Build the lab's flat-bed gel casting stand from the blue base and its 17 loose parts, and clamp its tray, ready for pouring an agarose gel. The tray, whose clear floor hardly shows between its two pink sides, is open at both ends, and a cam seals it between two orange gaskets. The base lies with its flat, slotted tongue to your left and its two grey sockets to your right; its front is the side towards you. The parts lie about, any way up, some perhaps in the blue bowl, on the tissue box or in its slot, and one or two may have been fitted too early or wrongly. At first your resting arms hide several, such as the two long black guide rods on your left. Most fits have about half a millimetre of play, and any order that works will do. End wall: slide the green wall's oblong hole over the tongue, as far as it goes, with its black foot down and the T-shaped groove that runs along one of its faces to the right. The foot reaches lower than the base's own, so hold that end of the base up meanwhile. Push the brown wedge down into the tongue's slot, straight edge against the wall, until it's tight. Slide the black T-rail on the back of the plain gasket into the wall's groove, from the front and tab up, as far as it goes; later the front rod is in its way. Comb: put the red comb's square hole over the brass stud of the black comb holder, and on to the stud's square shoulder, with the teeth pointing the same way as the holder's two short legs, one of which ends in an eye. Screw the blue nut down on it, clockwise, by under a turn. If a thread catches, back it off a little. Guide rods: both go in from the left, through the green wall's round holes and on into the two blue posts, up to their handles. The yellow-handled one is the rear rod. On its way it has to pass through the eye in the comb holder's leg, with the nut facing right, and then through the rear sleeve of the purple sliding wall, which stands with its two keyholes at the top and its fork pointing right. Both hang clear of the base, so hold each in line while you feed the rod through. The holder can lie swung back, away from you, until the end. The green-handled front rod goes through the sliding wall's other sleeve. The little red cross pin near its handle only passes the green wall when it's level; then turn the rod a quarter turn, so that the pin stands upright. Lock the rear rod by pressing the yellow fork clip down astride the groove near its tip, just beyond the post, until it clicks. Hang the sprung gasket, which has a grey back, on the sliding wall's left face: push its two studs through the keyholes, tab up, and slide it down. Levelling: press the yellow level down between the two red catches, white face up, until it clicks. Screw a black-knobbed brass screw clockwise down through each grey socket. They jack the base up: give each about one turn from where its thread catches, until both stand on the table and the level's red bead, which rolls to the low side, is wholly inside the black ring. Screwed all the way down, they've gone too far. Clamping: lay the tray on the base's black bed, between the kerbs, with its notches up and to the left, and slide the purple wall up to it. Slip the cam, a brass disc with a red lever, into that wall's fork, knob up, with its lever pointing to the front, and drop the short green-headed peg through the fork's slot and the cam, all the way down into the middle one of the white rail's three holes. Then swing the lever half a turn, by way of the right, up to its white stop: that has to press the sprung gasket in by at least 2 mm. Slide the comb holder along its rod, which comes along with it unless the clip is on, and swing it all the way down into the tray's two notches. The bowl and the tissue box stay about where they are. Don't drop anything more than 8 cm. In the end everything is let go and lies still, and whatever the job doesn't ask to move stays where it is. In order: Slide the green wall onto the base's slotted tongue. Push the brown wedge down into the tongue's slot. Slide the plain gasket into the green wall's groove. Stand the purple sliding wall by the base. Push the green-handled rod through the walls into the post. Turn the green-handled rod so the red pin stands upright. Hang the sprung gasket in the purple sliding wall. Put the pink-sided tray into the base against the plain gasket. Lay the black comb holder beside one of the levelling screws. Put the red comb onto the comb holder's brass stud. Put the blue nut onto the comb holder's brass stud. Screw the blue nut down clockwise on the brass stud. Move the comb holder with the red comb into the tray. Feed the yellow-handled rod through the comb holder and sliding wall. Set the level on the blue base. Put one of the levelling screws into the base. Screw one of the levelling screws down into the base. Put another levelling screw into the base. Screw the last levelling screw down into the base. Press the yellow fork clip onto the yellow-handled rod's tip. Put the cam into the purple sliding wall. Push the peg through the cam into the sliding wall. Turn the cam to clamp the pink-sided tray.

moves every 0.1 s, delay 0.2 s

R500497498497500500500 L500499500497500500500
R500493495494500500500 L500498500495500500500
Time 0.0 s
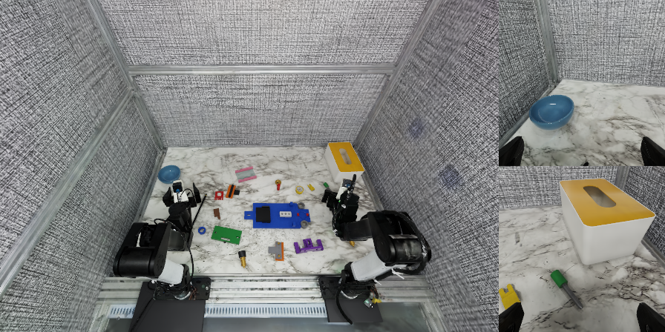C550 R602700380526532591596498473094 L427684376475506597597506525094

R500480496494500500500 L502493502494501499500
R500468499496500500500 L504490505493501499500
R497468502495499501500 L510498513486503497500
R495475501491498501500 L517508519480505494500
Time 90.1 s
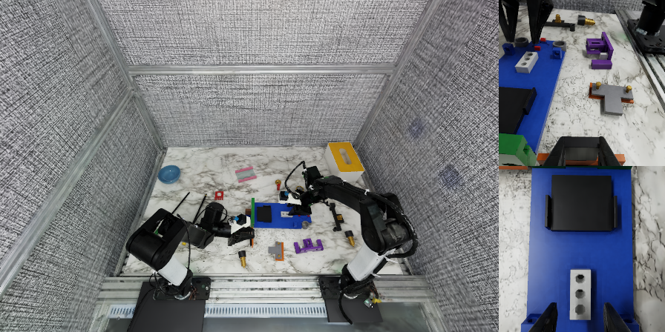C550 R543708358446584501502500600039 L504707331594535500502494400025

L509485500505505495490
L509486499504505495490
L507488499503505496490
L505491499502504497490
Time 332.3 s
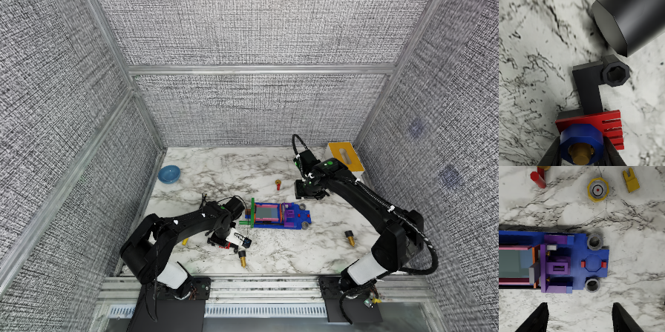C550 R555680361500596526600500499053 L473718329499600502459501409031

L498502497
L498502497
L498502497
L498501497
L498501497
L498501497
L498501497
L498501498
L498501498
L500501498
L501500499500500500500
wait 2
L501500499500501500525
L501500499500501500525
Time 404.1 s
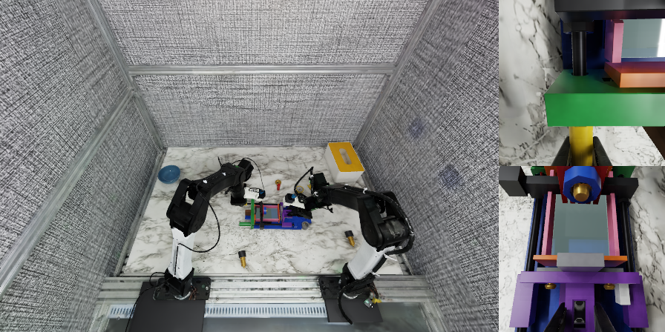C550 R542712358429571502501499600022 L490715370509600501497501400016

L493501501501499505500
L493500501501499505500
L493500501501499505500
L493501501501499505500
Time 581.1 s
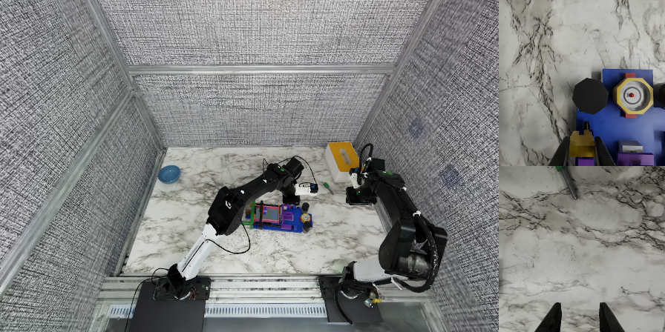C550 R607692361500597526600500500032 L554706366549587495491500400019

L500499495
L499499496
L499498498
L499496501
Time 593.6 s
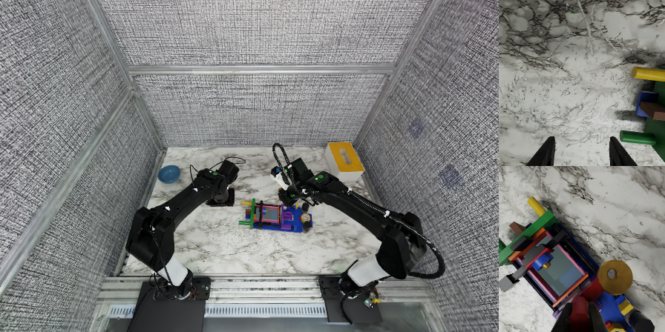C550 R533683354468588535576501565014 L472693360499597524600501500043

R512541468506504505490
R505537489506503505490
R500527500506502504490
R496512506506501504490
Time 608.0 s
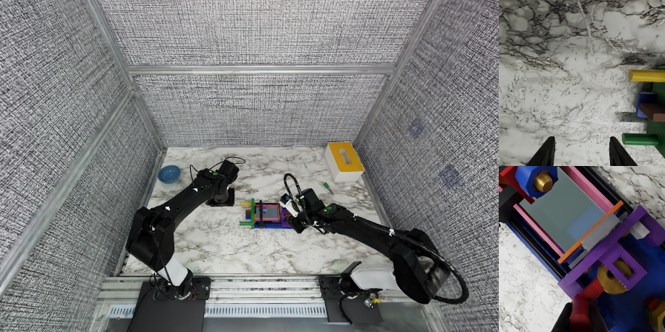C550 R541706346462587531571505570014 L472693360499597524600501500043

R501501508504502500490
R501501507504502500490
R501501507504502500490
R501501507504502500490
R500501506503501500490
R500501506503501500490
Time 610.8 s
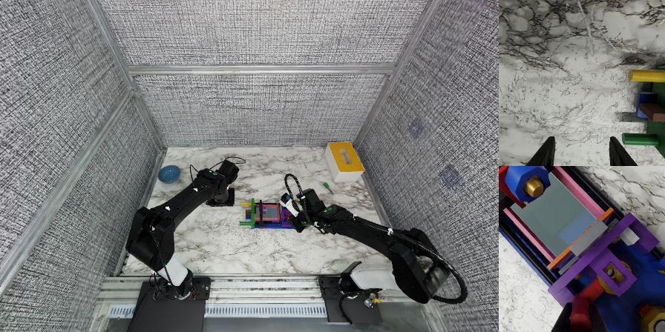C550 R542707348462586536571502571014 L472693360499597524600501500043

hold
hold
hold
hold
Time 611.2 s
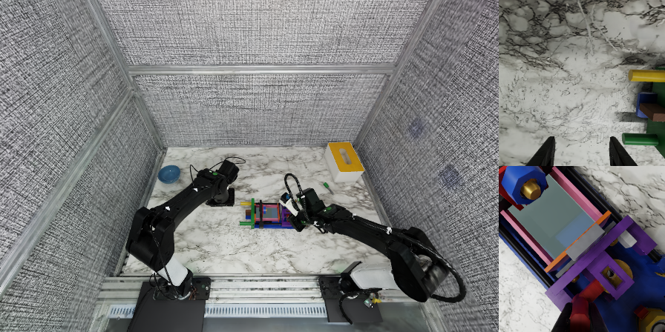C550 R542707349463586536571501571014 L472693360499597524600501500043

R501500498
R501500498
hold
hold
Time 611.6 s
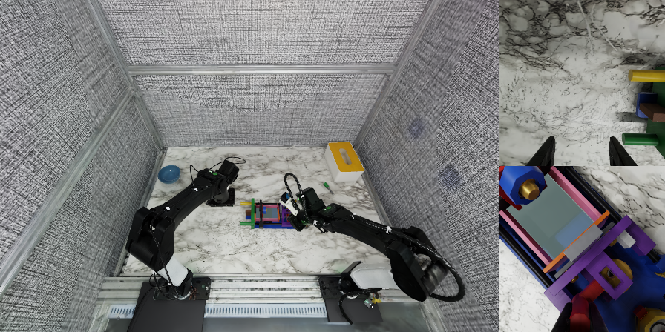C550 R542707349463586535571501571014 L472693360499597524600501500043

hold
R499500497
R498500495
R498500495
R500500496
R500500496
R500500496
R500500496
R500500496
R499500496
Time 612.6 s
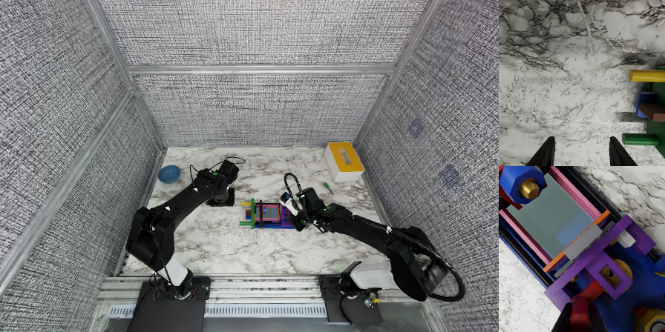C550 R542707349463586535571501571014 L472693360499597524600501500043

R499500497
hold
hold
hold
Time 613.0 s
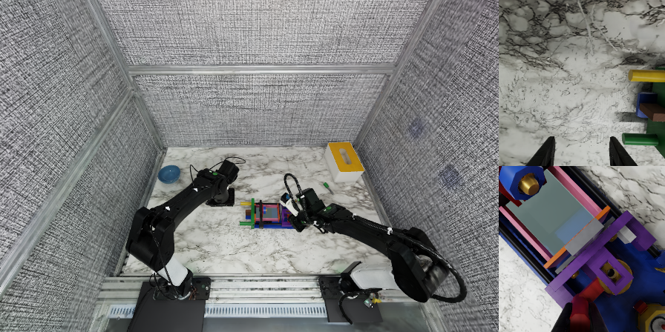C550 R543707348464587535571501570014 L472693360499597524600501500043

hold
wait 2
R498500501500499500525
R498500501500499500525
R498500501500500500520
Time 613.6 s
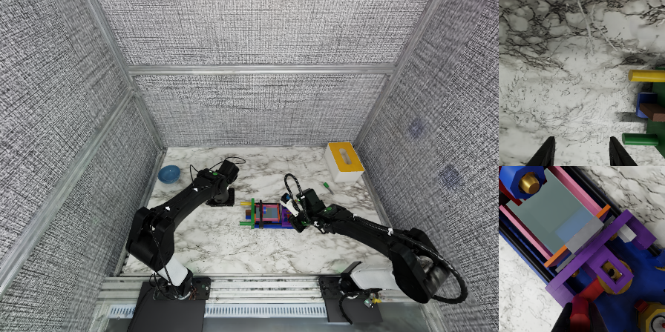C550 R543707348464586535571501570018 L472693360499597524600501500043

hold
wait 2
R508491494498500499500
R517482486496500497500
R523468489496500496500
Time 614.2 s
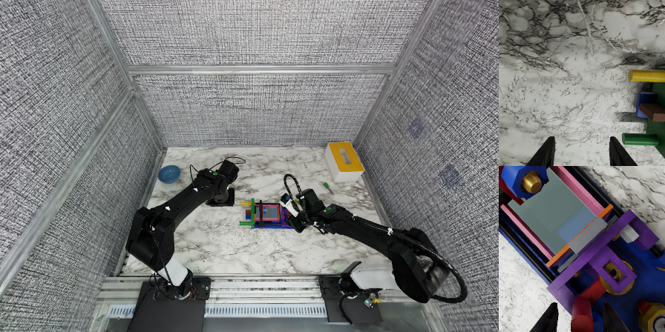C550 R543707347465587534571501570037 L472693360499597524600501500043

R525456496498499497500
R536458523498501496500
R547466542497503494500
R560482559496506493490
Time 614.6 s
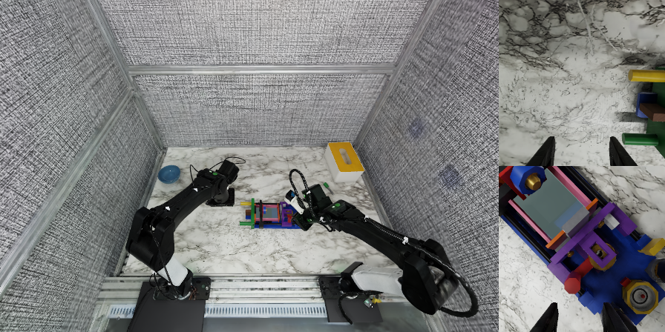C550 R549696348467588535573500569037 L472693360499597524600501500043

R564494563496505494490
R569507558496505495494
R571512555497505497500
R572520549498505498500
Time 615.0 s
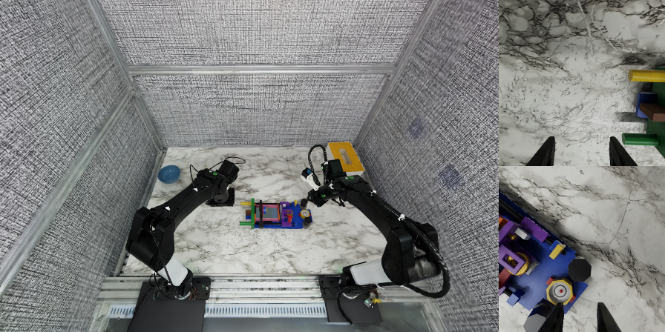C550 R571693371478591535582498557028 L472693360499597524600501500043

R573526546499505499500
R563531537500504500500
R554533532501503500500
R530525520501501501500
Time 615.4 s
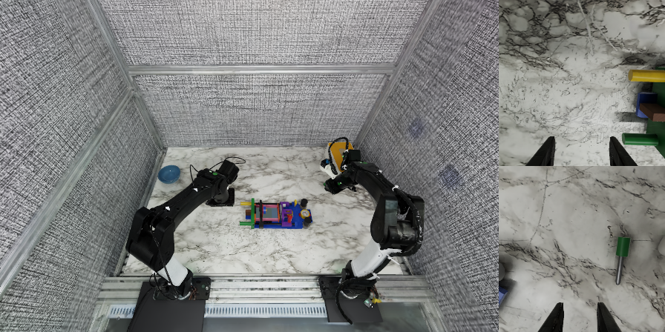C550 R596703385484593532588499547028 L472693360499597524600501500043

R513517512501500501500
R502505507
R500499506503498501500
R499499504
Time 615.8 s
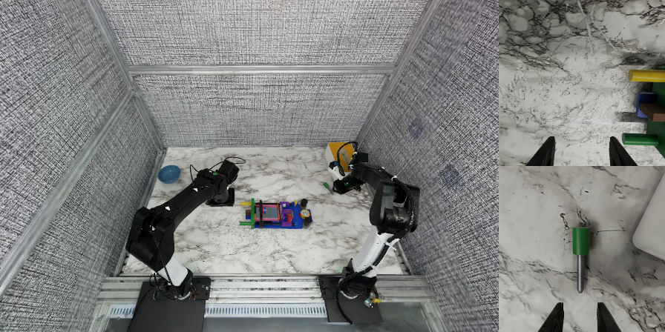C550 R604711389485594532590499544028 L472693360499597524600501500043

R499500502
hold
hold
hold
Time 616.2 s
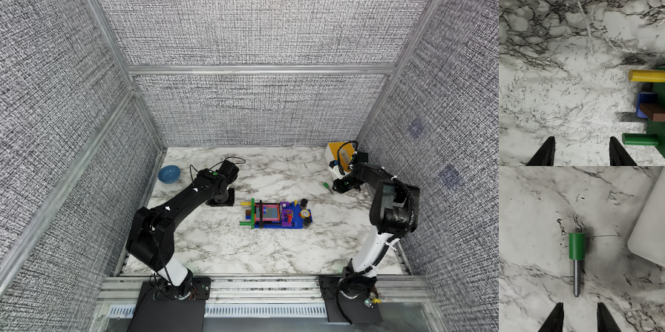C550 R604711390485593533590498544028 L472693360499597524600501500043

hold
hold
hold
hold
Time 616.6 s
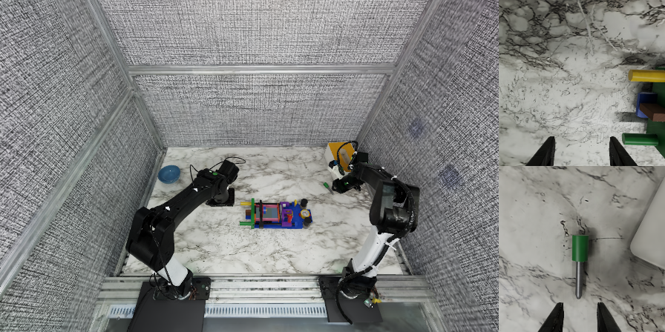C550 R604711390484593533589499546028 L472693360499597524600501500043

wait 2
R497506506501497500500
R494514512503494500500
R494521515503494500500
R494522515503495500500
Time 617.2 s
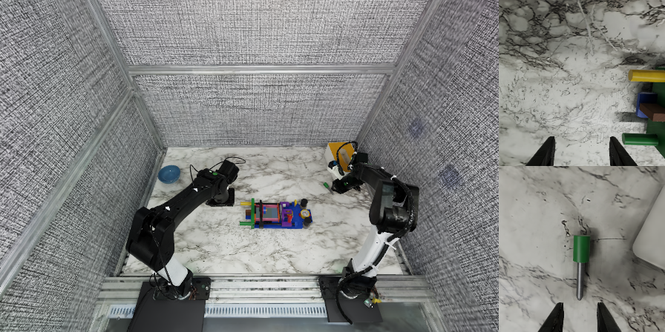C550 R603713391483593532588500547028 L472693360499597524600501500043

R494517512503497500500
R493512510502498500500
R494508506
R495507503
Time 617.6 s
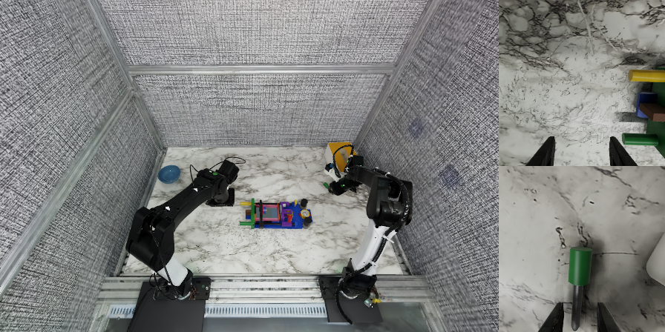C550 R603720394481593533587500550028 L472693360499597524600501500043

R496504501
R496503500
R496503498
R495504497
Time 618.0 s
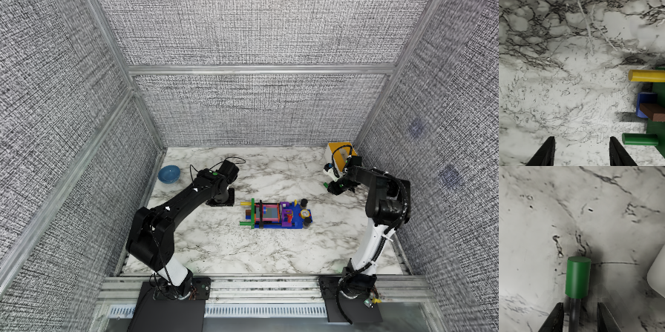C550 R602721395482592534586499550028 L472693360499597524600501500043

R495504497
R496503497
R498501499
hold
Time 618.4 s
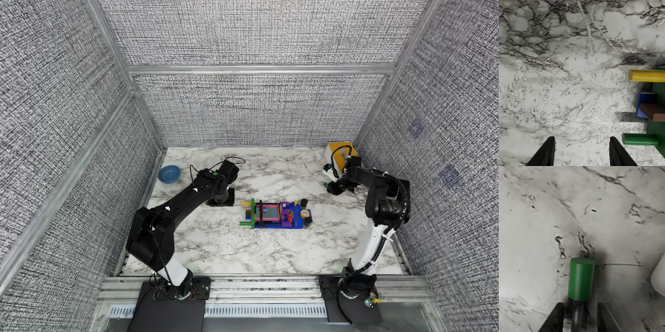C550 R601722394481592533586499551028 L472693360499597524600501500043

hold
hold
R500500500499501500478
R500500500499501500478
R500500499499500500490
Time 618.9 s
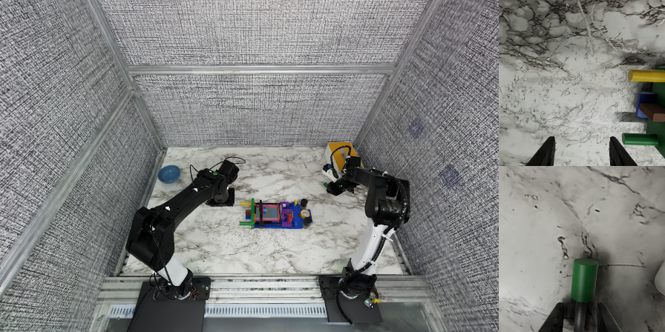C550 R601722394481592533586499551016 L472693360499597524600501500043

hold
hold
hold
R500488496498500500500 L512492505501501495500
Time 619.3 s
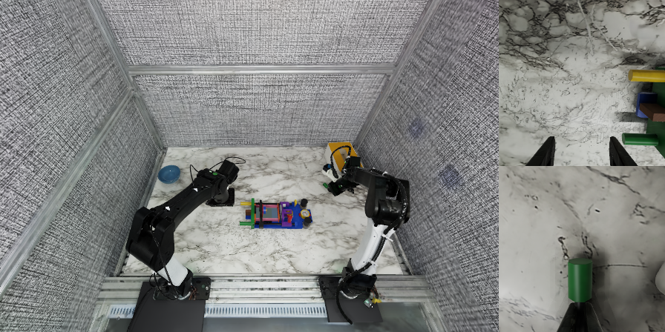C550 R601722394481592533586499551008 L472693360499597524600501500043

R499476493496500501500 L524483511503502490500
R496465498499499502500 L547474525507503480500
R495455506504499502500 L564470535509504473500
R477454518513494507500 L581469540511507467500
R460455528520490511500 L589467542512509464500
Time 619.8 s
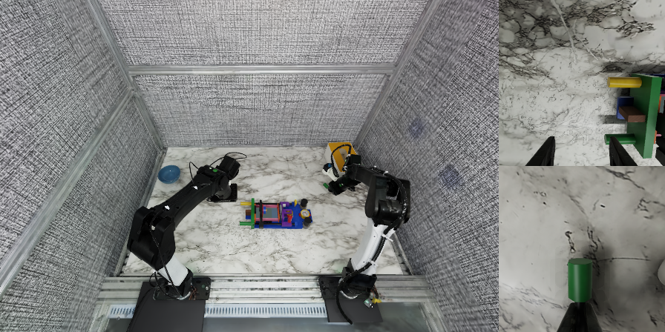C550 R601718393480594529586503551008 L482687365513595529599487498043

R436457531526484517500 L591465539512511464493
R421457531530480521500 L591462537512511464493
R413457520530477524500 L581467531511511469500
R412453513531475525500 L571473525509510474500
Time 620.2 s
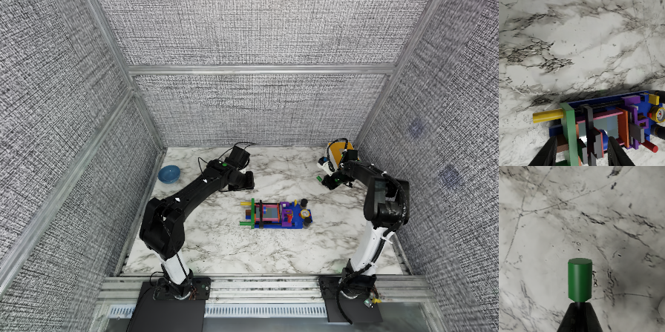C550 R585711399463585539578505562008 L506681377544583535590458487037

R415449502530473526500 L550484517506507483500
R417446494529472526500 L533493511504504490500
R422444483528471526500 L519495507503502494500
R426444474526471525500 L513493505503501495500
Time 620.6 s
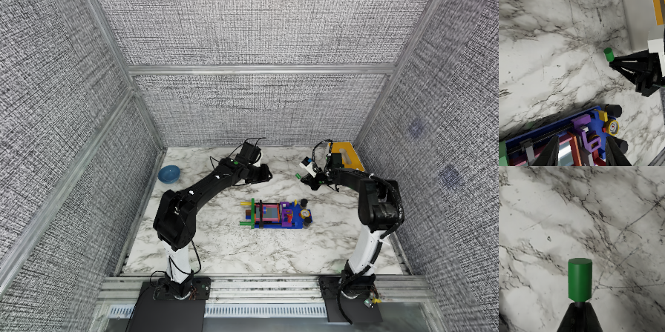C550 R557705398435564540558507581008 L522679382559573534581445479037

R439447470522474521500 L510491505503501496500
R451449470518478518500 L510491504503501496500
R471456480514486512500 L509492504503501496500
R485463488510492507500 L509492504502501496500
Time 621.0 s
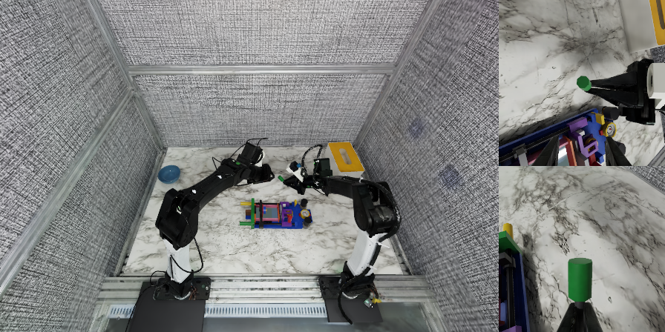C550 R535696388413542527531504595008 L522679382560572535580444479037

R495472496508497505500 L508493503502501497500
R498478498507499503500 L506495502
R499481499506499503500 L503498501
R499482499506499502500
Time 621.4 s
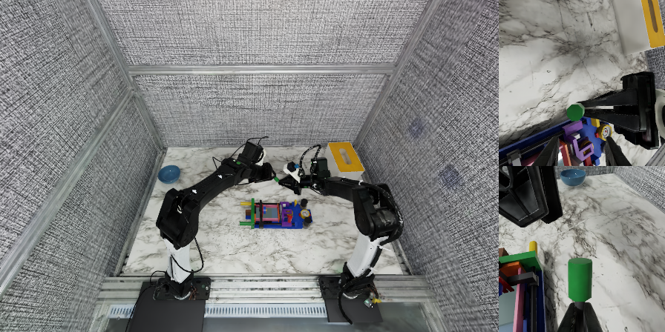C550 R533692386411539525528502596008 L524677383562570536578442477037

R499482499506499502500
R499482499506499502500
R499484499506499502500
R499490499504499502500
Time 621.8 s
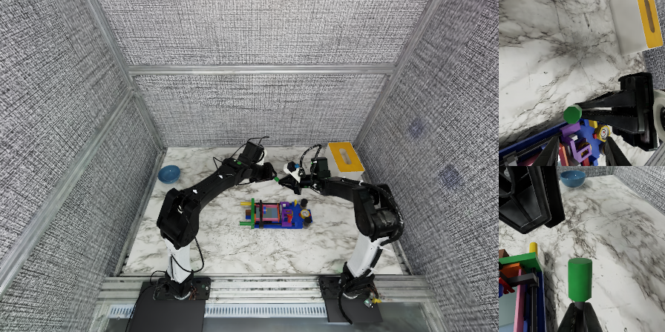C550 R533690386411538526528500596008 L525677383562570535578442477037

R500497499
hold
hold
hold
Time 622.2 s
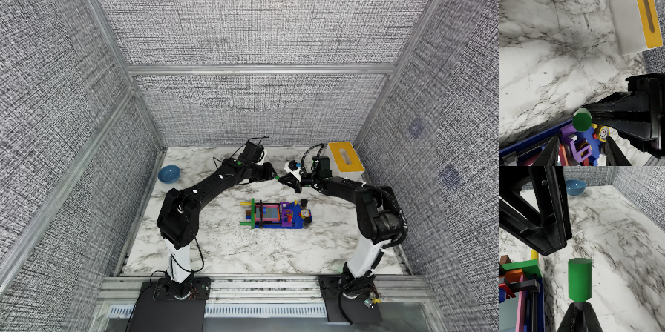C550 R532687386410535526527497596008 L525677383562570536578442477037

hold
L506505507500501496500
L512510513500502493500
L517515513500502495500
L518517510
L513508506
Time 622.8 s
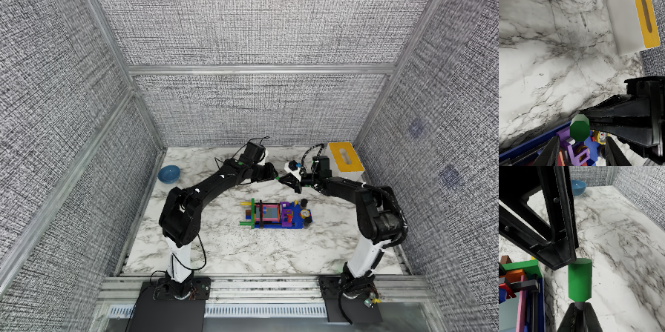C550 R532687386410535526527497596008 L528681385565568533576439476037

L508501504502500499500
L506496502
L505496501
L503499501
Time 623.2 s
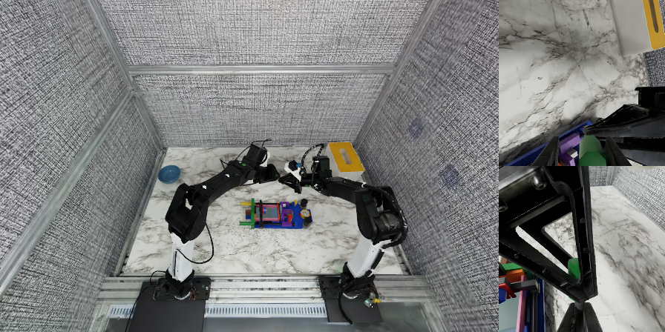C550 R532687386410535526527497596008 L530683387565568534576439476037

L502501500
L502501500
hold
L501500501500500500473
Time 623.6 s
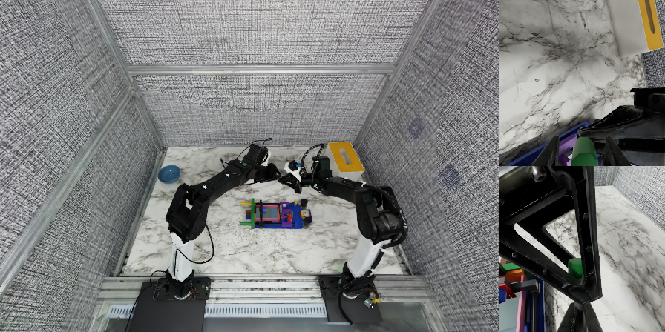C550 R532687386410535526527497596008 L530683387566568534575439476037

L500500501500500500473
L500500501500500500486
L499500501500500500494
L499500501500500500494
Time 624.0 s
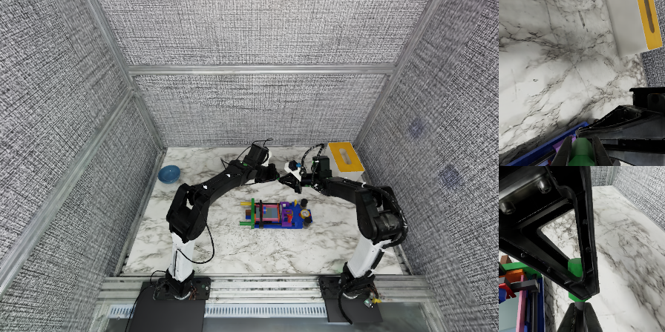C550 R533687386410535526527497596008 L531683387566567533575439475016

L499500500500500500494
L499500501500500500504
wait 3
R499501500500500500514
R500501500499500500514
R500501501500500500510
hold
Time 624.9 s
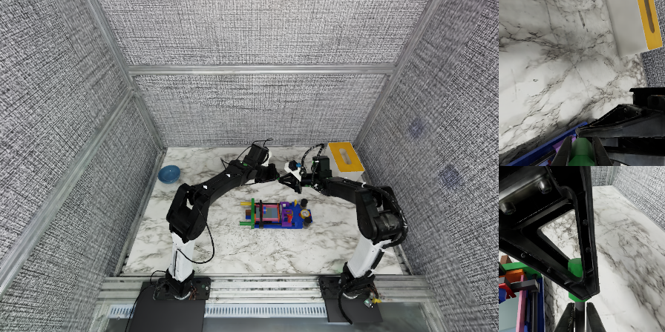C550 R533688386410535526527497596020 L531683387566568533575439476016

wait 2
R511498496498500499500
R523496491497499499500
R531497490493503497500
R536494491492507495500
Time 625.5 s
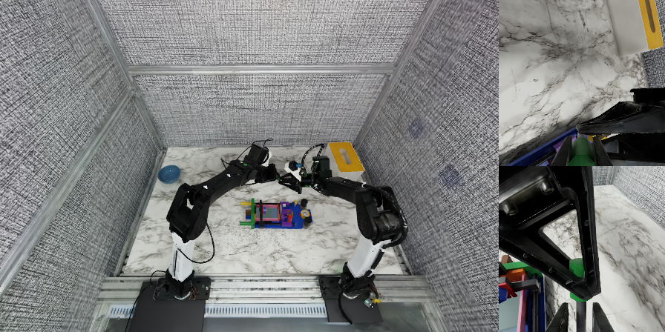C550 R534689385410536525527500596020 L531683387566568533575439476016

R537500491484516490500 L489504502500500501500
R541510492476524484500 L479510505500499503500
R550521489468534479500 L477518499497498511500
R558528484462541475500 L479524491494496519500
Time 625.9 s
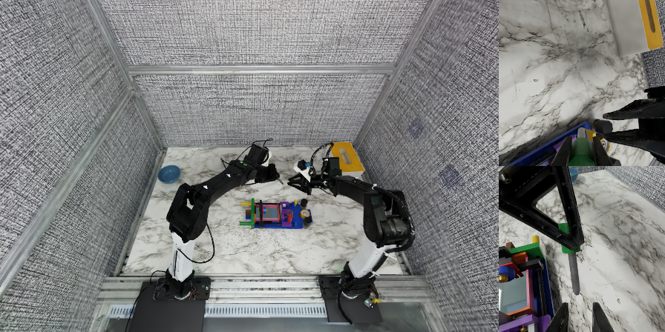C550 R546689384416545531539510592020 L530684388565568534576439476016

R564526478463544474500 L493521475495495529500
R566523472465545473500 L506516464496495537500
R568517465468545473500 L517510448501497541500
R569512460470545472500 L516507440505496544500
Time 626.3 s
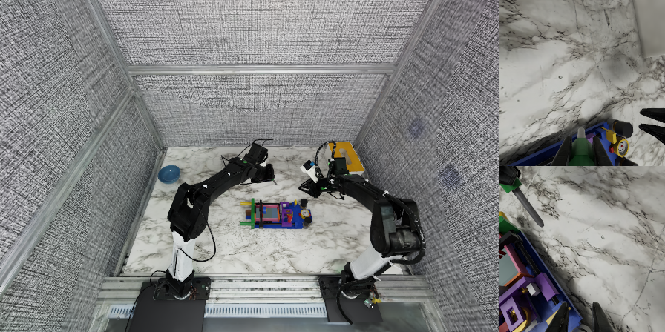C550 R561696379443573537573524564020 L529686386549579536587455479016

R569503456474544472500 L510508441508496539500
R568497454478542472500 L507508448512497533500
R558487459484535475500 L500521463509497524500
R549481465488528479500 L498529476507498515500
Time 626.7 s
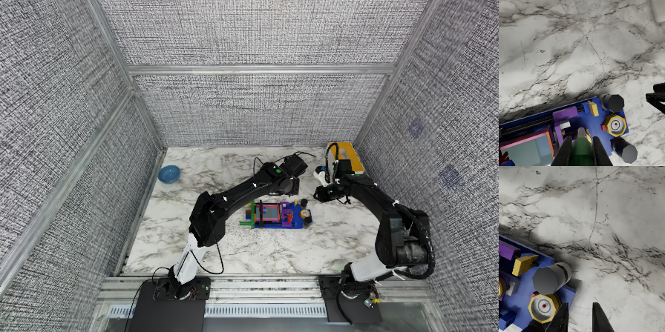C550 R578699368478593530596515523020 L544683365526587542594486470016

R532478480495518486500 L491532490503497510500
R519477492499509491500 L486532498500497508500
R511482497501504494500 L489519501500497504500
R509486499502502496500 L492511502500497503500
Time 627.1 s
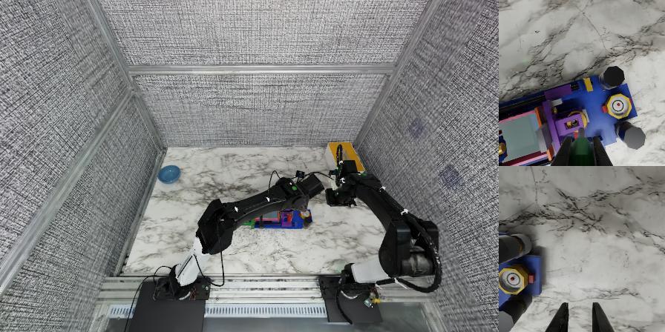C550 R587696361496597524600503502020 L545691358517588545595498468016

R508489498501502496500 L492508501500497503500
R507490498501502496500 L491507501500497503500
R507489498501502496500 L491507501500497503500
R507489499502501497500 L491507501500497503500
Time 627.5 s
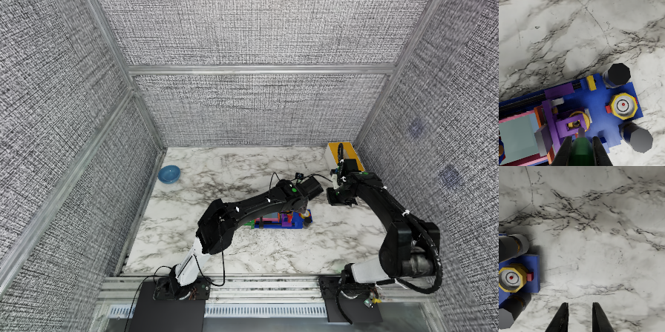C550 R588695361497597524600503501020 L545692358517588545595497468016

R506490499502501497500 L492506501500498503500
R504493499 L493504501
R503497500 L495502501
R501500500 L496502500
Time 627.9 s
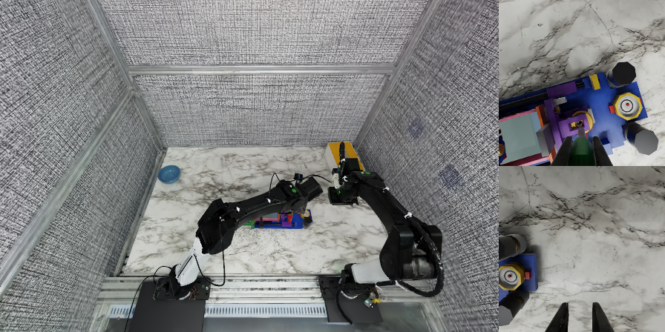C550 R589692361500597526600500500020 L544693358515588545595499470016

hold
hold
L500498500
L500498500
